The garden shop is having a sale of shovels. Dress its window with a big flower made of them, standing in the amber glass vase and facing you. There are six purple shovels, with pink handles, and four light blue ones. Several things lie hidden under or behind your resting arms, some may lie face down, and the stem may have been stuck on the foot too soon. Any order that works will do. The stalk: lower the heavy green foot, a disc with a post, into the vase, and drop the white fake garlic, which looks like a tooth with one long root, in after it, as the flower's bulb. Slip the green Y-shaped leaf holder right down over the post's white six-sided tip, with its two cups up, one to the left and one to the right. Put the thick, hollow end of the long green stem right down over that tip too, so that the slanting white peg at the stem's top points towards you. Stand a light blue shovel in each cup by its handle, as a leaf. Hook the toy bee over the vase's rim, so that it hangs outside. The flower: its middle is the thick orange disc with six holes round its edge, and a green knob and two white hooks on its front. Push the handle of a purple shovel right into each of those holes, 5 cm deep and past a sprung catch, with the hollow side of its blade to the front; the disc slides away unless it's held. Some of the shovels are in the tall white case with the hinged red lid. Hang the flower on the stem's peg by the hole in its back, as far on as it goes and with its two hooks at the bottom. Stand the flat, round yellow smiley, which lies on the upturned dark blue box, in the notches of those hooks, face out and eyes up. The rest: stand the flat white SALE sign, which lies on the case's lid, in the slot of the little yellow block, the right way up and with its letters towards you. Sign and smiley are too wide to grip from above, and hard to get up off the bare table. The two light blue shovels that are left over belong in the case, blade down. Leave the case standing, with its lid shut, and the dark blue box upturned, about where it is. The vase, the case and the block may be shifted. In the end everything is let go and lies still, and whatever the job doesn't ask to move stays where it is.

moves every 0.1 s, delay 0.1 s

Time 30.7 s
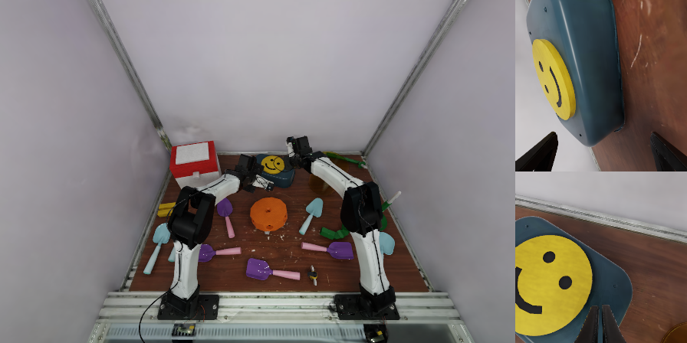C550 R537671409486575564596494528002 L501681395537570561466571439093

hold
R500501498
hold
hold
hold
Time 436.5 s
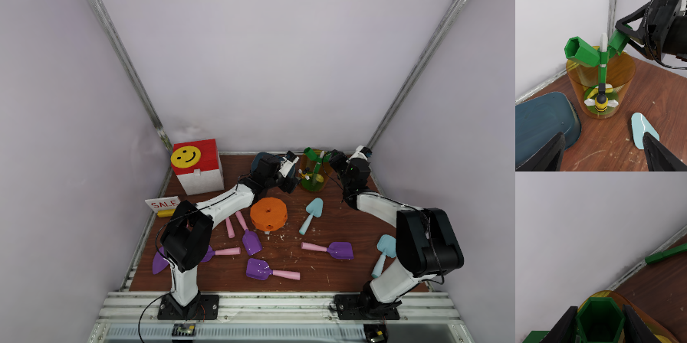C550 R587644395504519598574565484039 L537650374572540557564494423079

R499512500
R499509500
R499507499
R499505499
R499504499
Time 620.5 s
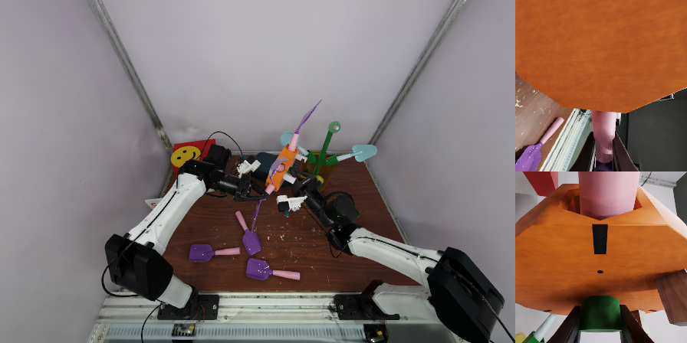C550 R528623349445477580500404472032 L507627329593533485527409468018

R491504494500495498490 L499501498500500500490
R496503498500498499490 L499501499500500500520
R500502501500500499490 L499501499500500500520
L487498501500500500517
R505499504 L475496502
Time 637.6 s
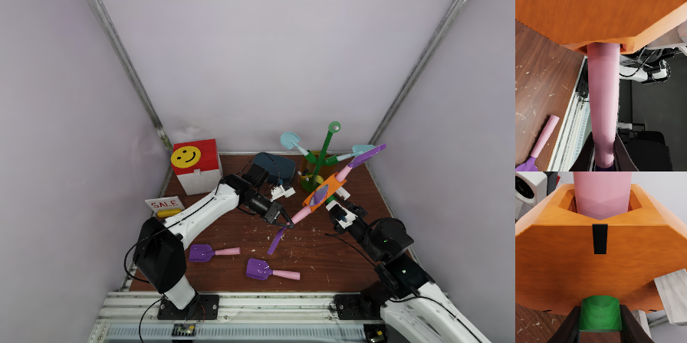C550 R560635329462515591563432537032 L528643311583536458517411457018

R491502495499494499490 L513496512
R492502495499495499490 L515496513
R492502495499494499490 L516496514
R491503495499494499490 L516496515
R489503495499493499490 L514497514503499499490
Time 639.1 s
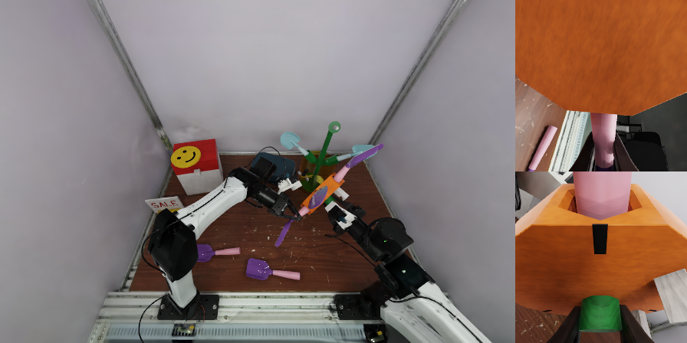C550 R559635328459515590562432539032 L534641317583534457516410459018

R488504493499492499490 L509500511505499499490
R487505493499492499490 L508500510505499499490
R486504492499491499490 L507500509505498499490
R485504492499490499490 L506500508505498499490
R485504492499490499490 L506500508505498499490
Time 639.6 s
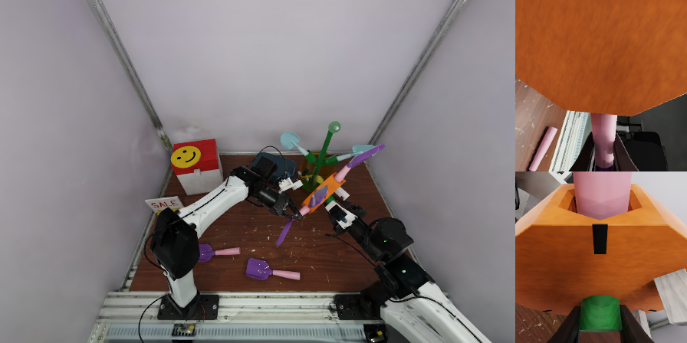C550 R559635328461515591562432538032 L535641317583534456516410459018

R485504492499490499490 L505500508505499499490
R489502494499493500490 L502500503503499500490
R493501496500495500490 L498500498500500500490
R497500498500497499490 L498500498500500500520
R500499501500499499490 L498500498500500500520
L488497504500500500517
R504499502 L477493509
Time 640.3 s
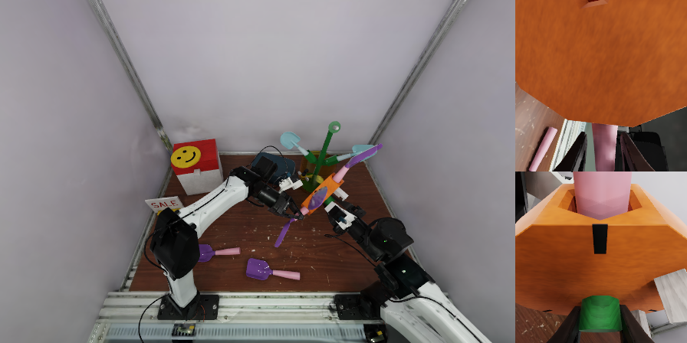C550 R558635328458515589561432540032 L535641317583534457516410459036

R505498503501503499490 L464495520502498502505
R506498503501504499490 L454500527505496503505
R507498503501504500490 L446515530509493506500
R507498503501504500490 L442528531514492508500
R506500503495505503490 L439539527519492512500
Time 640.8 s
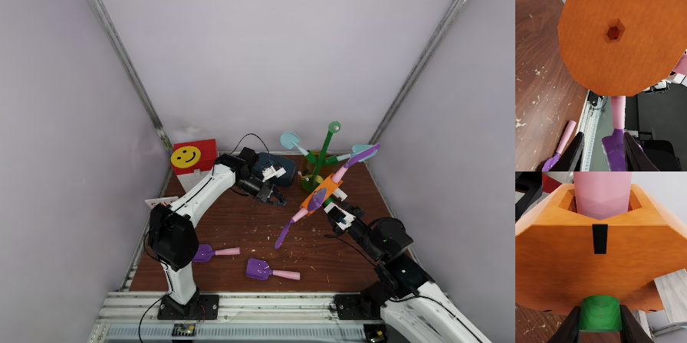C550 R558635327457515589560431541032 L520639331586539468520415452041

R504502503490506506490 L435546520522492516500
R502503502482508512490 L438548501525497519500
R500501501476510517490 L443545488530502521500
R498500499472511521490 L462542466532511521500
R499502497470513523490 L478541452532517520500
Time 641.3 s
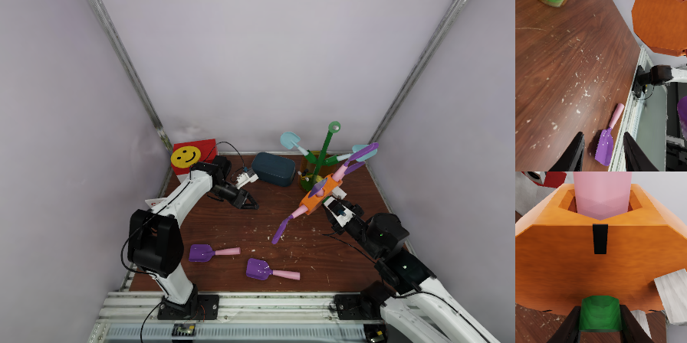C550 R557636328460527588568445548032 L496658336578561488541435436041

R500506496468515523490 L497537442531524516500
R499509494466515522490 L509534439530527513500
R499509493466516522490 L516533442529528508500
R498507492467517521490 L519534445529527503500
R496508491467518521490 L520537450528526498500
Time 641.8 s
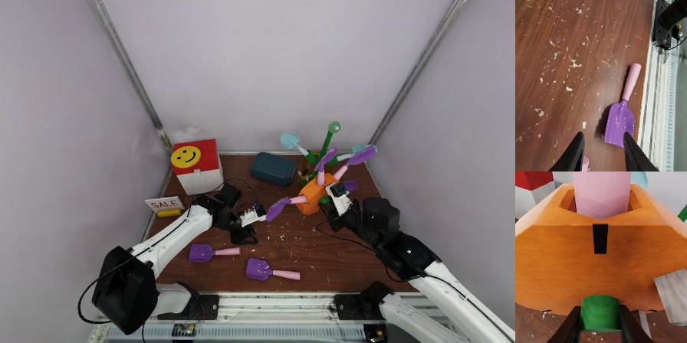C550 R555637329463549579585484550032 L499671310563577489523467408041

R495508490466518520490 L522539454528526494500
R495508490466519519490 L521535466525521492500
R494508489466520518490 L519529476522517490500
R492508488466520517490 L514514492516509491500
R491509487465520516490 L509503502511504493500
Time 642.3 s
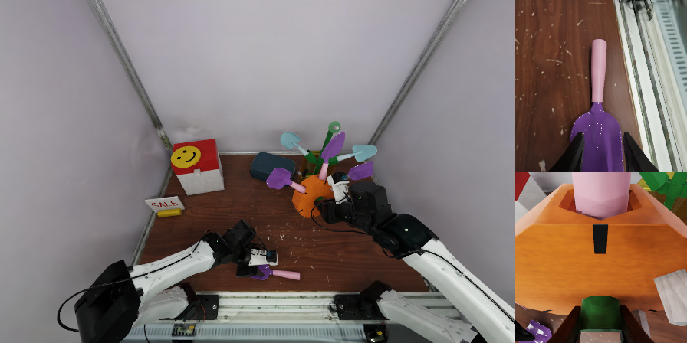C550 R552637330466569564594520528032 L506686290563577487491491401041

R491509487465521515490 L506496506508501495500
R491510486465521513490 L502498503505500497500
R490511485465522512490 L499500500504500499500
R490511484464522511490 L497501498
R489512484464522509490 L497502498
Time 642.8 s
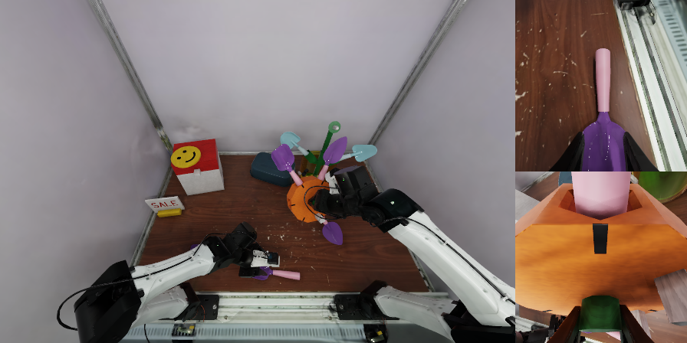C550 R547638331465583543590543492032 L509686292567574492489499401041

R489511483463522507490 L497503498
R492511482467520504490 L498502499
R495510481470517502490 L499502499
R500509480478511500490
R503507480485506499490
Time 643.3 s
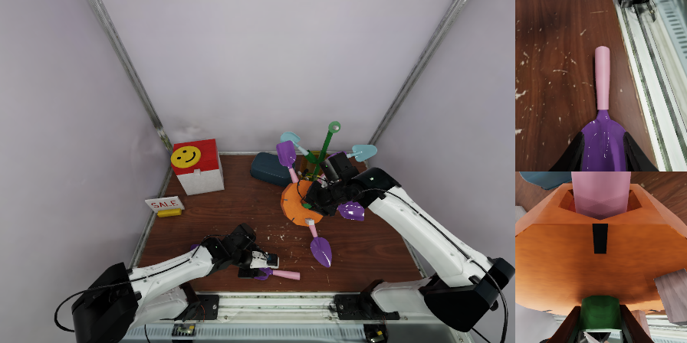C550 R542640332463590523580543457032 L508686292567574493489500401041

R505506482489503498490
R506505484491501497490
R506504485492500497490
R506504485493500497490
R505504487494500497490
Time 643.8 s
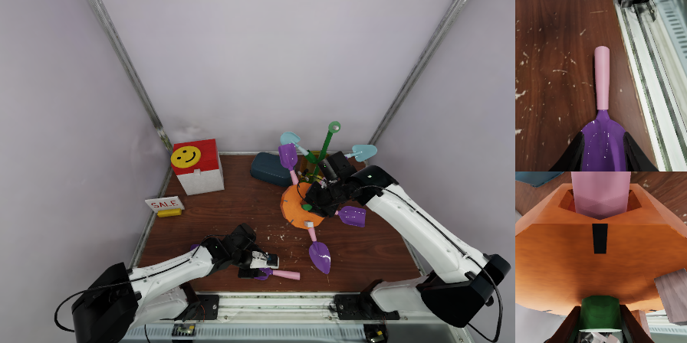C550 R542641331463591518577541451032 L508686292567574493489501401041

R504504490495500497490
R503502493497500498490
R502501497
hold
hold
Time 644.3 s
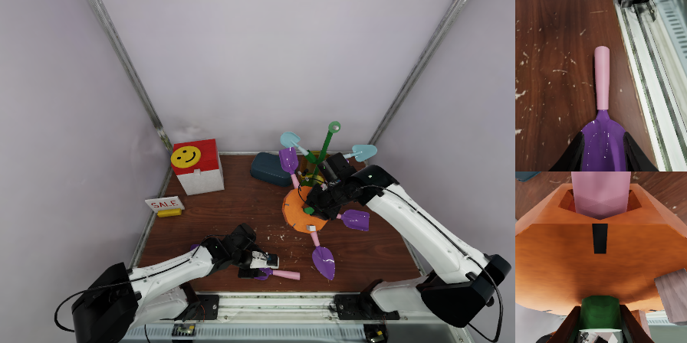C550 R543642328465593514578537450032 L508686292567574493489501401041

hold
hold
L506508498500500501500
L512515497500500503500
L517521498500500503500
L518520502500498502500
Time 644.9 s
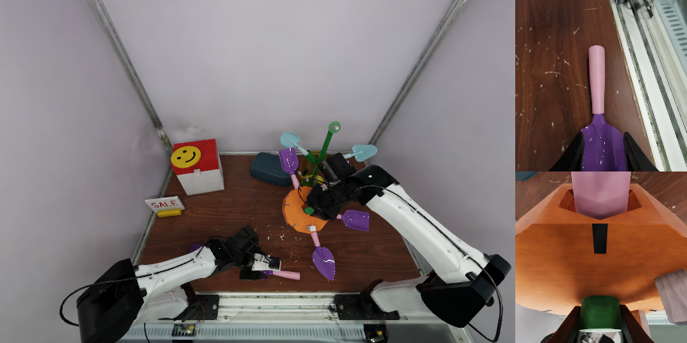C550 R543642328466593514578537449032 L510689289565576491486500401041

L518516505501496500500
L516511506502496499500
L513507506502496499500
L511506506501496499500
L510506505501497499500
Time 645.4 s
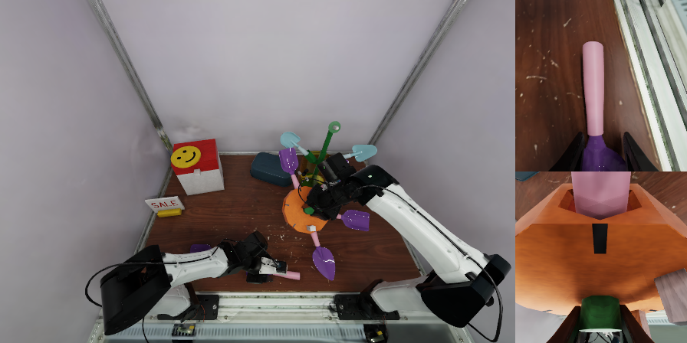C550 R543642328466593514578537449032 L515696289563577491486500401041

L509506504500497499500
L509506504
L509506504500497499500
L508506503
L506503503
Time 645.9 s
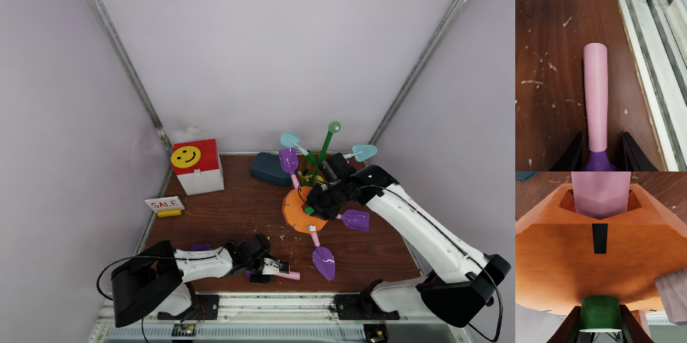C550 R543642328465593514578537450032 L517698289563577491486500401041

L504502503
L502502503
L501502503
L501502502
L501502502
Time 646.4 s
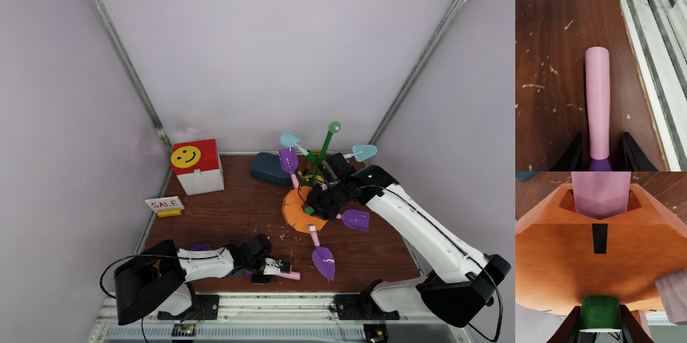C550 R543642328465593514578537450032 L519699289564576492487501401041

L501502502
L500502501
L499502501
L499502500
L499502500
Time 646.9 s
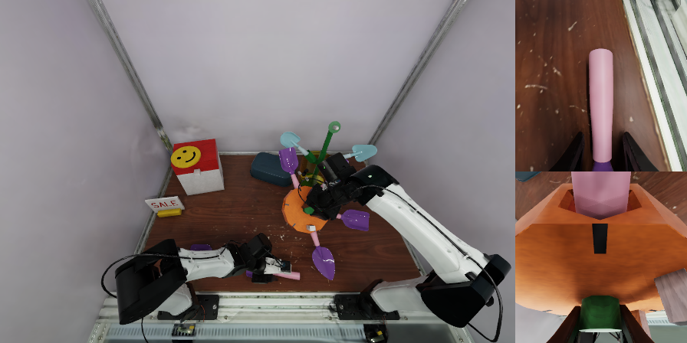C550 R543642328465593514578537450032 L519699290565576493489500401041

L499502500
L498502500500500502460
L498502500500500502460
L498502499500500502482
L498502499500500502483
L498502499499500502483
L498502499499500502483
L498502498
L498502499
L498502498
L498501499
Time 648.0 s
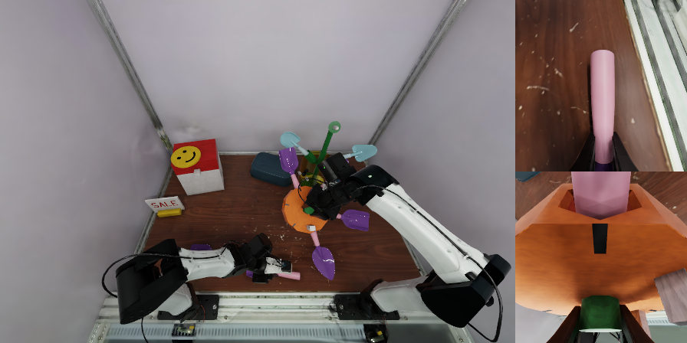C550 R543642328465593514578537450032 L520698290565576493489501401018

L498501499
L498501499
L498501499
L498501499
L498501499
L498501499
L498501499
L498501499
L498501499
L498501499
L498501499
L498501499
hold
L498501499
L498501499
hold
L496487501
L494473503501500500490
L480455515505500500490
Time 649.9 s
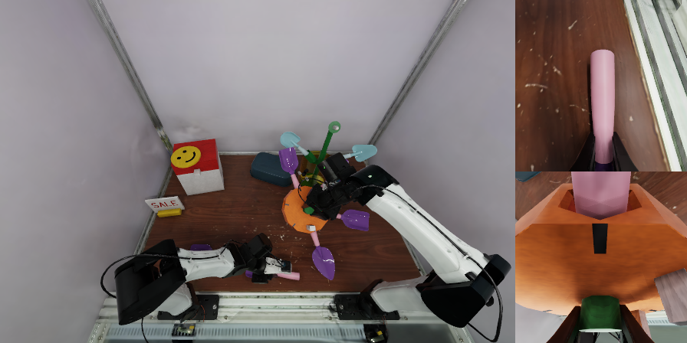C550 R543642328465593514578537450032 L518698289562578492489499401018

L473440529510501496490
L467430541517502493490
L462430540519505494490
L460432535521508496490
L462431533521510498490
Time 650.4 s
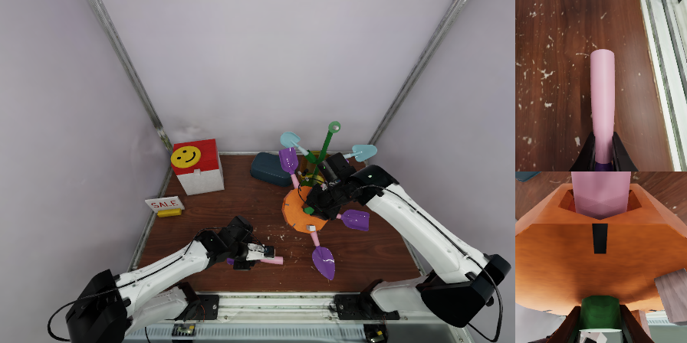C550 R543642328465593514578537450032 L500680300558581505495509401018

L472427538523511499490
L481424543524511500490
L494428554524511500490
L501436564523509502490
L513449571521507502490
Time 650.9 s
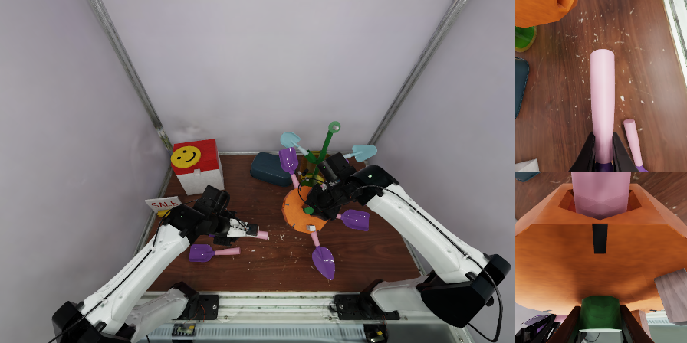C550 R543642328465593514578537450032 L488655316555582519489529405018

L522456575521506502490
L532468558518505500490
L539476542516503498490
L532480525514502495490
L523477522513501493490
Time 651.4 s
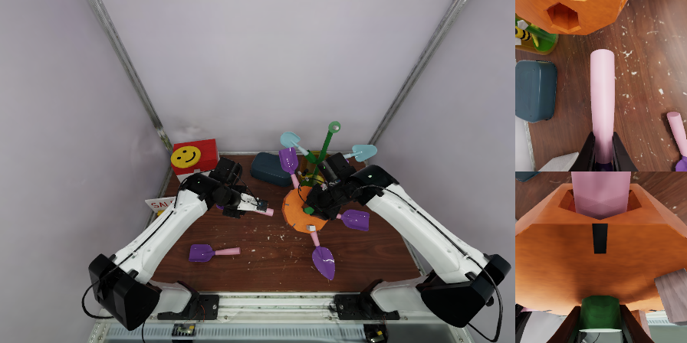C550 R543642328465593514578537450032 L494648334548584523481536409018

L515474524513499492490
L513474523512499491490
L514474523512499491490
L514475522512499491490
L513477520511500491490
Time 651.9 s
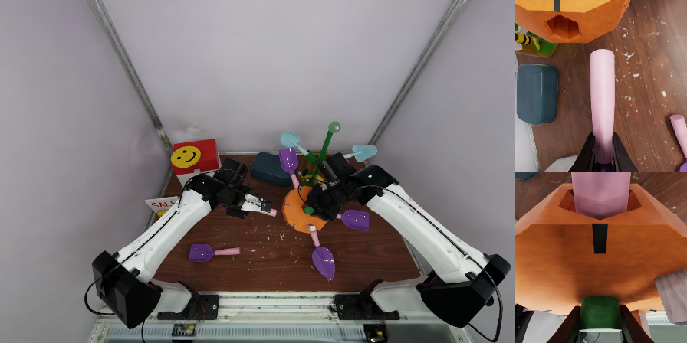C550 R543642328465593514578537450032 L497648334548585524479538410018

L510483516509500493490
L508488511506501495490
L506491507504501496490
L504495504502501497490
L502499501
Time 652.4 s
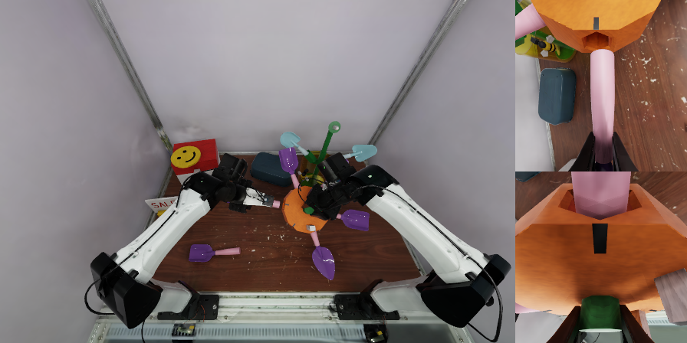C550 R543642328465593514578537450032 L500642339553578532482548414018

hold
L499502499
L499502498
L499502499
L499503498
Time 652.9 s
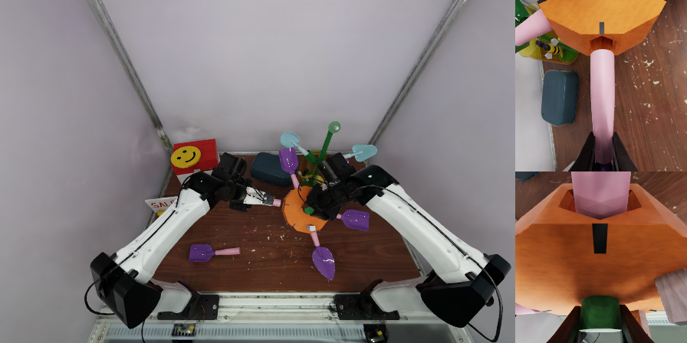C550 R543642328465593514578537450032 L500642339554577533483548414018

L499503498
L499503499
L499502499
L499502498
L499502498
L499502498
L499502499
L499502499
L499502499
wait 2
L504501501
L508502502500499501490
L509501502
L510500502
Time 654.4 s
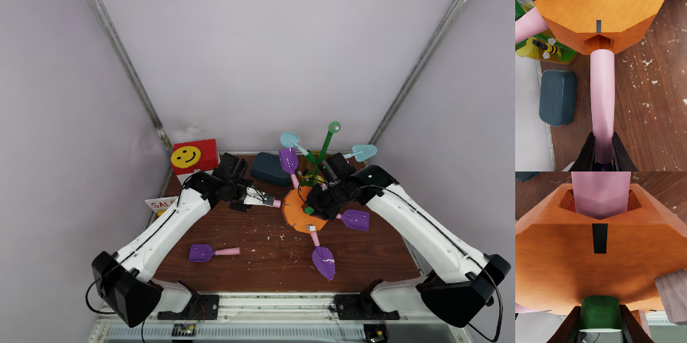C550 R543642328465593514578537450032 L501643339554578531482547414018

L510497503
L510495503503498499490
L511496504503497499490
L512496505503497499490
L510497505503497499490
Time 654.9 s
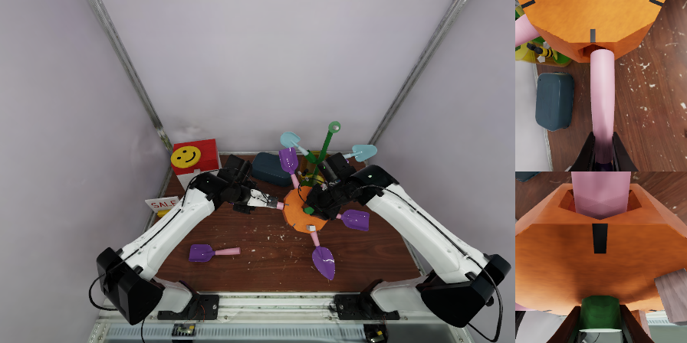C550 R543642328466593514578537450032 L503644338553579530481546413018

L508497505503498499490
L507496505502498499490
R498500499 L507496505502498499490
R498500499 L507496505502499498490
R498500499 L507495504503499498490
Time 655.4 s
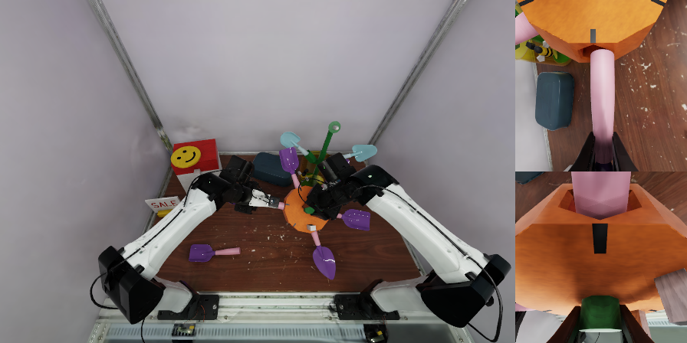C550 R543642328467593515578536449032 L504645338552580531482546413018

R498500499 L506495504503499498490
R498500499 L506495504502499498490
R498500499 L505495503502500498490
R497499499 L505495503502500497490
R498499500 L503495502
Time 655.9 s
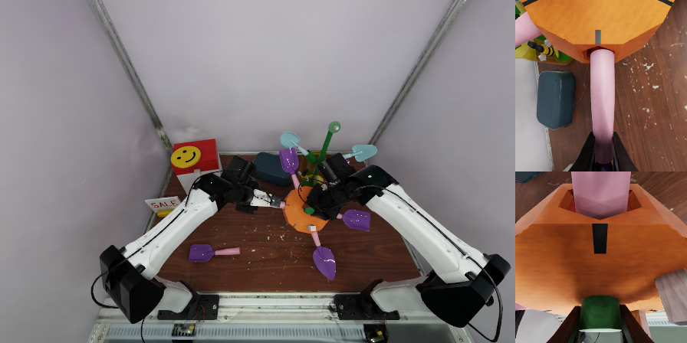C550 R543642328466593514578536449032 L505644339552579533483547414018

L499498500
R502501499 L498499499
R503501499 L498499499
R503501499 L498499499
R503501499 L498499499
R502501499 L499499498
R502501499 L500499498
R502501499 L499499498
R502501499 L499499498
R502501499 L499499498
R502501499
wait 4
R497498499500499501490 L504499497500502500490
R492496497500497503490 L509499495499504499490
R491495497500497504490 L513499494499504499490
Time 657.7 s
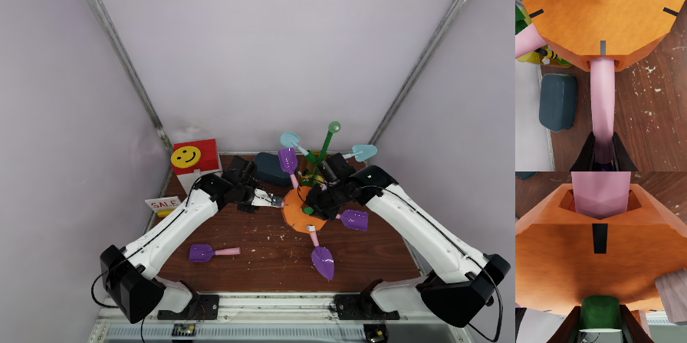C550 R542642328465593514578537450032 L506644339553578533483548414018

R490494498500497505490 L517499494499504498490
R491494499501497505490 L521499495500504498490
R491494499501497505490 L523500496500503498490
R491493501502498504490 L525500497500503498490
R490493502502498505490 L527500498500503497490
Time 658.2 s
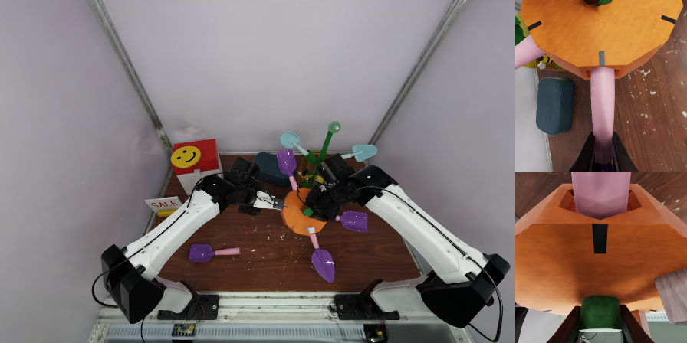C550 R542642326465593511579536450032 L508645336553579531481546413018

R488492504503498506490 L525499499500503497490
R485490506504497508490 L526497500501503496490
R482488507504497509490 L527496501501503496490
R481488507504496510490 L528496500502503496490
R480487506505496510490 L528496500502504495490
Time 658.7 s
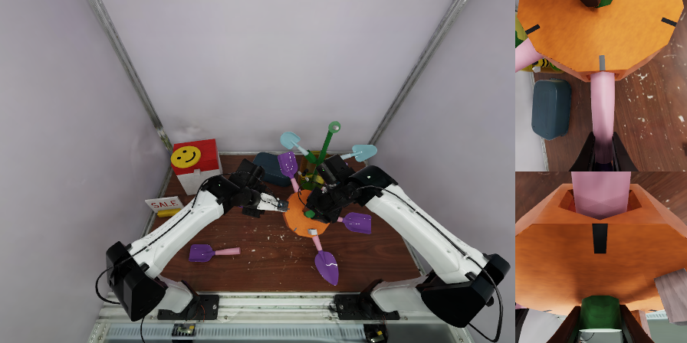C550 R543643325467594510580533449032 L511646335553580529481545413018

R480487506505496511490 L527495499501504495490
R482487508505497509490 L525495500501503495490
R486488508505497508490 L521495501501503496490
R487489508505498508490 L519495502501503496490
R487489508505498508490 L519495502502503496490
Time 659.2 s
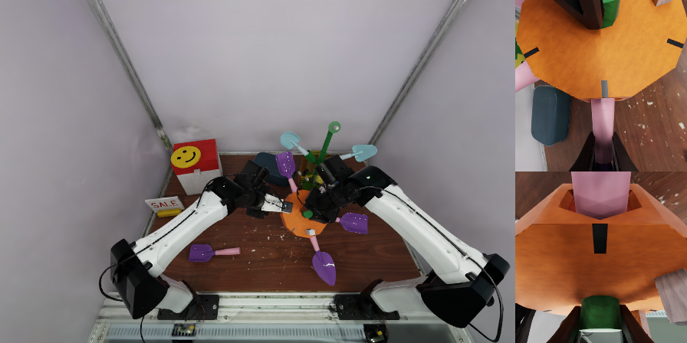C550 R541642324464593509579535451032 L514646334554579528480545413018

R486489508505498508490 L519495502501503496490
R486489508505498508490 L519495502501503496490
R487489508505498508490 L519495502502503496490
R486489507504497508490 L518495501502503496490
R485489506504497508490 L515495500502503496490
R485489506504497508490 L515495500502503496490
R484489506504497508490 L515495499501503496490
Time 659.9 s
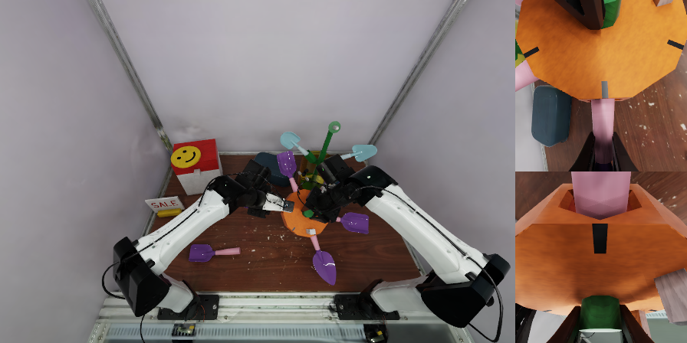C550 R542642325465593510579535450032 L515646335554579528480545413018

R489492504503497506490 L506497499501502498490
R493494502502498504490 L497499499500500500490
R497497501501499502490 L497499499500501500520
R501500499500500500490 L498499499500501500520
L492490495500501500517
R504501498 L480483493500499503500
R504501498 L466471487499497505505
R505501497 L455463480498495507505
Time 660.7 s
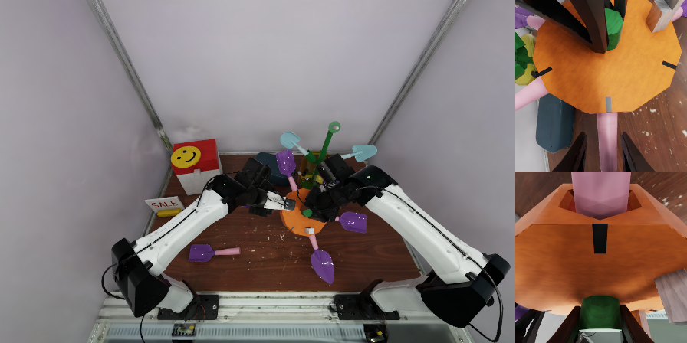C550 R541642326463592510578537450032 L517641334559576527480546414037

R505501497 L441464469498495509500
R505501497 L432471459497496512500
R505501497 L422488451497499516500
R504501498 L419500448498503518500
R502504499497505499490 L417525453497505520500
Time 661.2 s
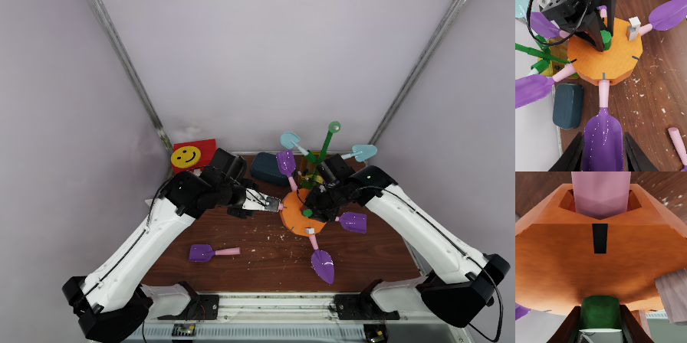C550 R541642325463592510579537450032 L501621323560574532482551416041

R499505500494510501490 L419546457495506521500
R494509502488518503490 L428572470489504520500
R490513503484524505490 L439583481485502518500
R488515504483525505490 L450587490482498513500
R487515505484523505490 L456586493481495509500
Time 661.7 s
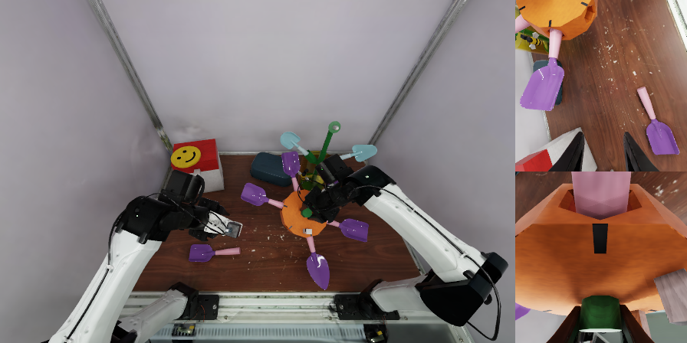C550 R541643325463592509571535439032 L477632313550581531476547415041

R489511504488516504490 L460582494481490504500
R492508502492510503490 L462579493481488502500
R494506501495505502490 L464577488479485499500
R495506501496503501490 L466578483477483498500
R496506501497502501490 L473567478478484497500
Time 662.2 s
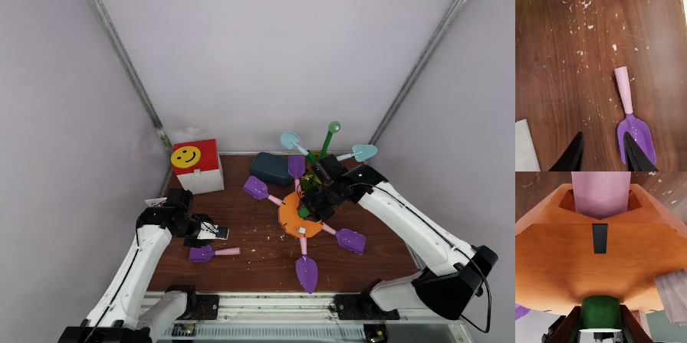C550 R539645326460592505557529424032 L460667314545587518494524403041

R496507501497502500490 L480556475481486497500
R496506501 L488534478486492499500
R498505500 L493520480489496500500
R499502500 L496512481491499501500
L496511479490499501500
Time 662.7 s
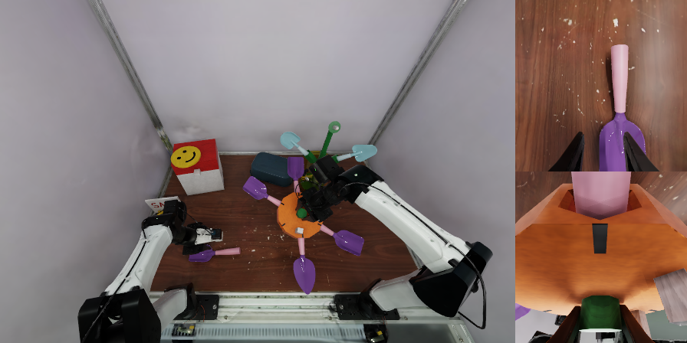C550 R538647327460592504556527422032 L454681313546587516508513401041

L496511477489499501500
L496512476489499501500
L497511477489500501500
L498508480490500501500
L498504486493501502500
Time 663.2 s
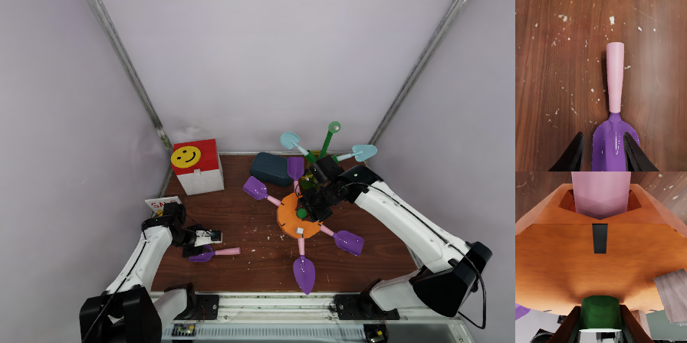C550 R538647327460592504556527422032 L454683311547587513510509401041

L498502491496500502500
L498501495
L499501498
hold
hold
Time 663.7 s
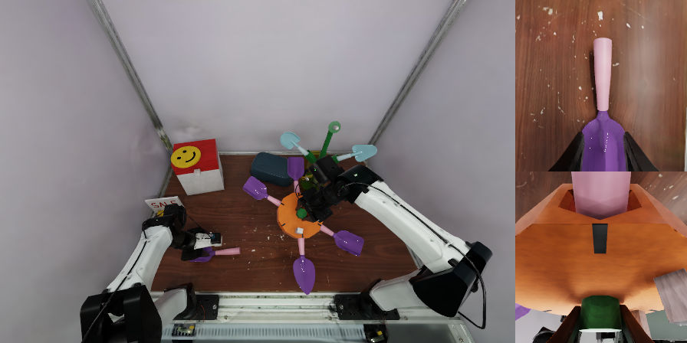C550 R538647327460592504556527422032 L453684308546589508509504401041

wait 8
L505508502
L509517503501501500500
L512523504
L512523506
L510520509
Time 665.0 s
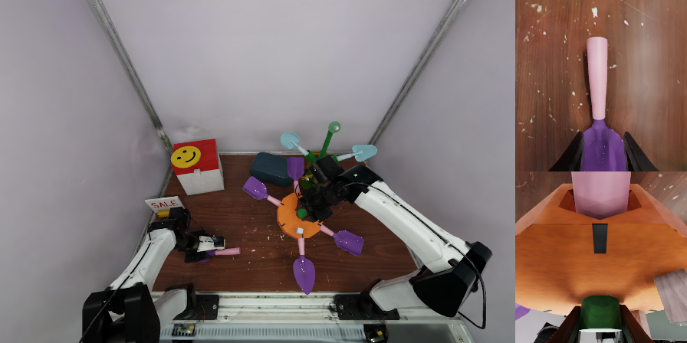C550 R538647327460592504556527422032 L456689307546589507508503400041

L508517510
L506512510
L505510508
L505509506
L505510505
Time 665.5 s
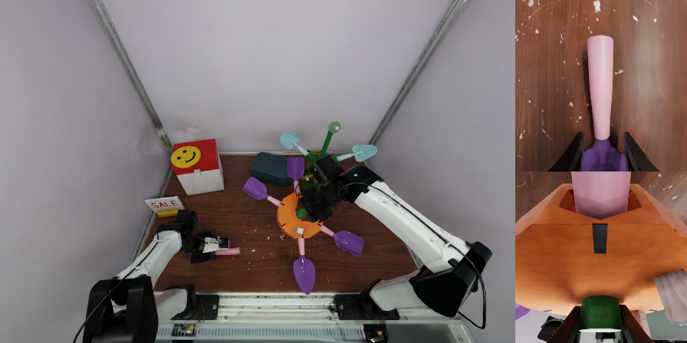C550 R538647327460592503556527422032 L458695308546589508508505400041

L505510504
L505510504
L505508504
L503506504
L502504503
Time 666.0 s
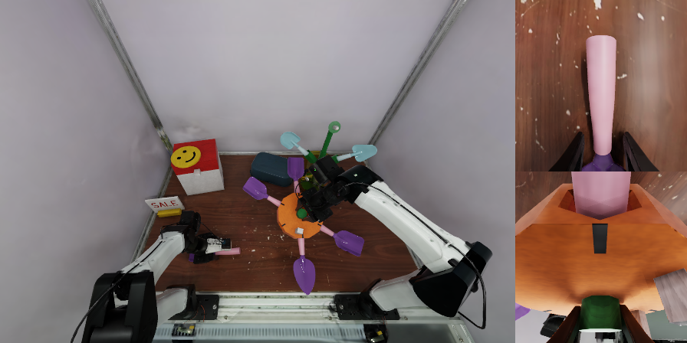C550 R538647327460592503556527422032 L460698308546589508508505400041

L501503502
L501502501
L501502501
L501502501
L501502501
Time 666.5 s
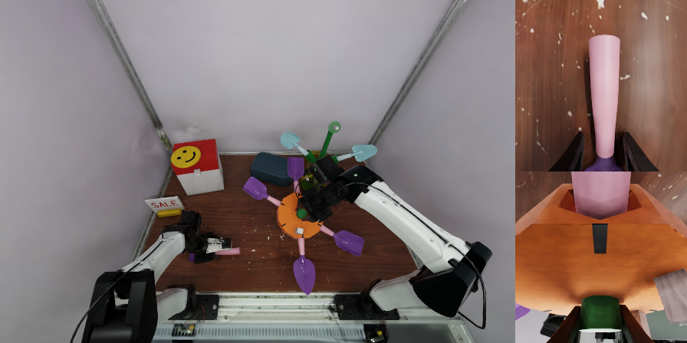C550 R538647327460592503556527422032 L460698309546588509509505401041

hold
hold
hold
L500500500500501500460
L500500500500501499460
